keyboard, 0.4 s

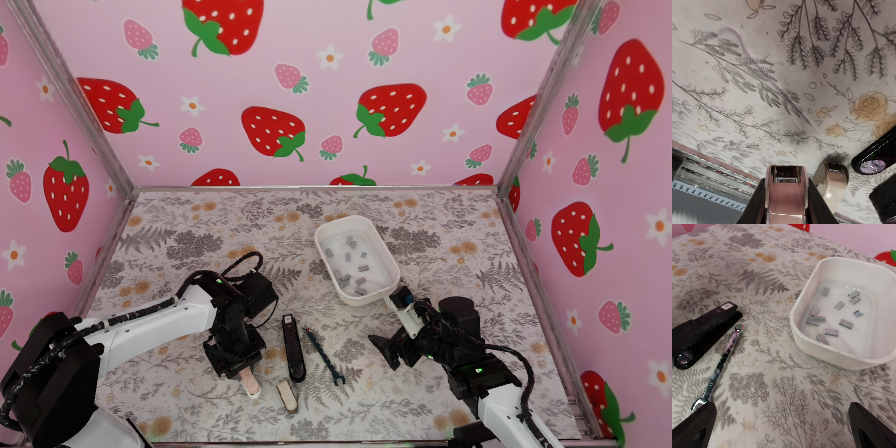R 107 752 359, -62 51 60, 70 1 72, 95. L -192 814 284, 4 98 -18, 80 7 59, 27. Camera 885, 0 77 64, 100 0 0

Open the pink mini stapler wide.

R> a26 r13 w13 i6 e5 j1 L> d20 r26 w45 i2 q2 l1 x10
